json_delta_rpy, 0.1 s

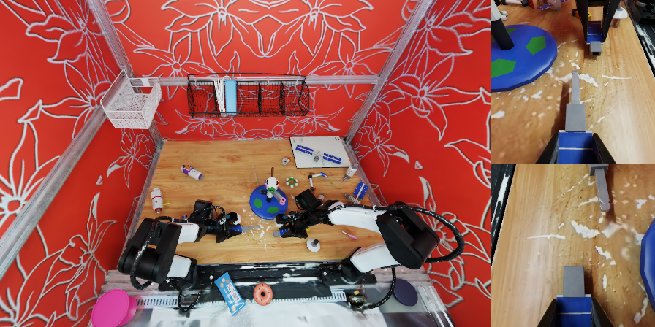R 160 -80 29, -9 64 -76, 100 6 -7, 31. L 175 114 38, 10 -87 -49, -99 -12 1, 31. Camera -148 96 863, 64 -2 -77, -3 -100 1

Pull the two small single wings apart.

{"right": {"position": {"x": 0.4, "y": 1.6, "z": -1.3}, "rotation": {"roll": 0.6, "pitch": 0.0, "yaw": 1.3}, "grip": 0.00}, "left": {"position": {"x": -0.9, "y": 2.7, "z": -2.4}, "rotation": {"roll": -0.3, "pitch": -0.1, "yaw": 0.4}, "grip": 0.00}}
